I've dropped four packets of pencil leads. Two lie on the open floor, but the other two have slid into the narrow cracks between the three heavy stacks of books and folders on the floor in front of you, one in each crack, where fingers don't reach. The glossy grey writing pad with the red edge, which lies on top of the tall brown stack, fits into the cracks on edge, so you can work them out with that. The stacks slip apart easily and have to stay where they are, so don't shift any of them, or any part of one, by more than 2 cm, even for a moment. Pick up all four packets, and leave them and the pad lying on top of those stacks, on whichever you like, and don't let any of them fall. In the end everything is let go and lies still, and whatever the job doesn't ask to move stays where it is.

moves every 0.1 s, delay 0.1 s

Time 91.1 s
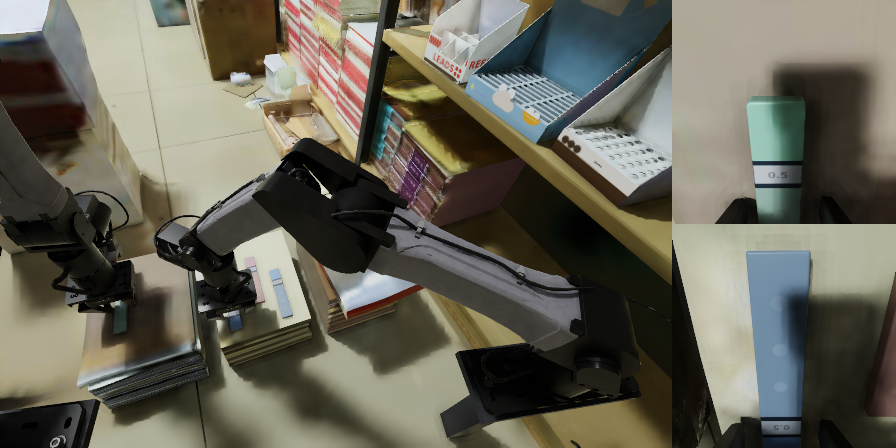C549 R453666326500600504594499535043 L400663326500600505594498534042

L498499498
L498499497
R501490499 L498490497
R501481499 L498481498
R498464500 L498466498
R491445503 L498451501
R487431505502500504500 L497443503
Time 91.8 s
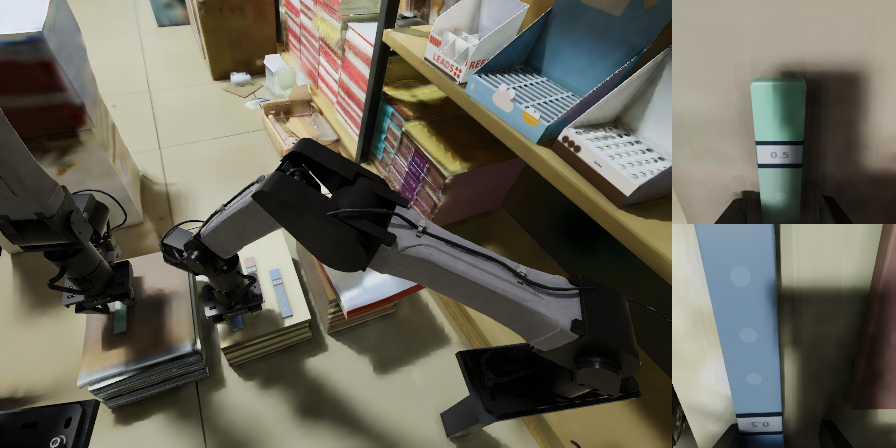C549 R457666325504600502594496535043 L400659326500600505594498534043

R486424506502500504500 L498443499
R490433504 L500454491496500500500
R496446502 L501463485494500500500
R502464499 L502477483493501499500
R505476498 L502486484494501500500
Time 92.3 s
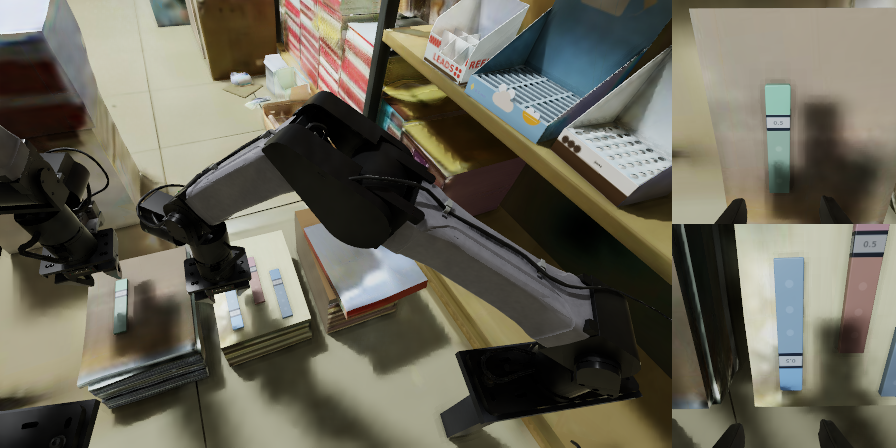C549 R452648327498600504594500535043 L400642330499600509594498534043

R504480499 L501491487495501500500
R501480500 L500491490497501500500
R499479501 L500491492
R498479501 L500491493
R497480501 L500492496
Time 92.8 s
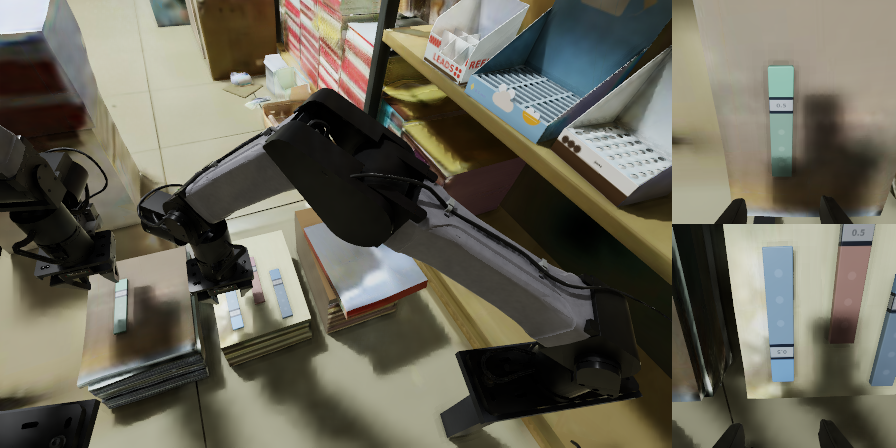C549 R454646326501600503594498535043 L400641326500600505594498534043

R496484502 L499495498
R498492501 L499498498
hold
R502504499
R501504499
